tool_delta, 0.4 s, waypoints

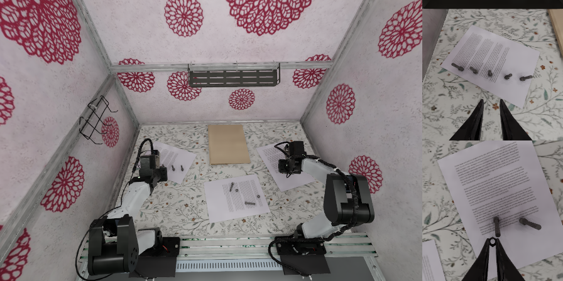R 376 826 480, 3 91 41, 100 1 -10, 12. L -267 780 441, -4 76 65, 100 -1 7, 27. Camera 880, -1 77 63, 100 1 0

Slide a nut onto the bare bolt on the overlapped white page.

R513500506499501500488 L500500500500500500501
